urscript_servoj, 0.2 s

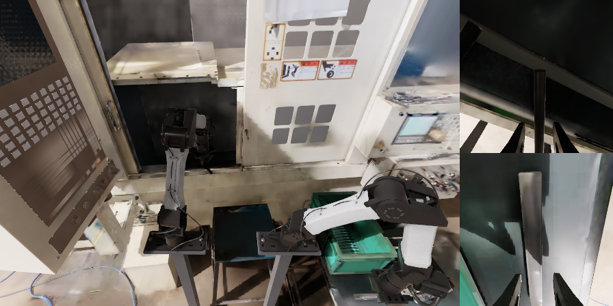R joints -111 130 59 -18 -1 -20, -115 -506 31, 2 -3 -100, -100 1 -2, 34. L joints -8 124 90 -52 -2 -42, 419 140 173, 8 2 -100, 56 -83 2, 31. Camera -410 1 890, 78 1 -62, 1 -100 0
servoj([-1.9365, 2.2642, 1.0308, -0.3172, -0.0249, -0.3562]) # right
rq_move(160) # right
servoj([-0.1452, 2.1650, 1.5781, -0.9119, -0.0297, -0.7404]) # left
rq_move(170) # left

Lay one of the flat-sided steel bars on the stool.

servoj([-1.9219, 2.2989, 1.0563, -0.2946, -0.0167, -0.3546]) # right
servoj([-0.1515, 2.1901, 1.5884, -0.9150, -0.0356, -0.7384]) # left
rq_move(173) # left
